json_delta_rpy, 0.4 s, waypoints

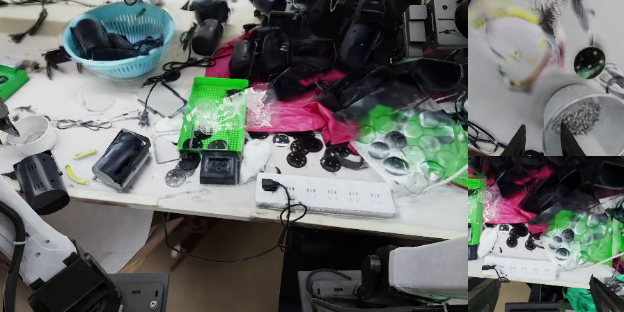R 275 -281 301, 46 -2 -89, -2 -100 1, 92. L 343 518 48, 22 1 -98, 50 -86 11, 33. Camera -91 9 565, 59 -1 -81, -1 -100 0

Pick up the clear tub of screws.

{"right": {"position": {"x": 0.0, "y": 0.1, "z": 0.2}, "rotation": {"roll": 0.0, "pitch": 0.0, "yaw": 0.1}}, "left": {"position": {"x": 0.2, "y": -1.9, "z": -3.4}, "rotation": {"roll": -0.3, "pitch": -0.2, "yaw": -0.5}}}
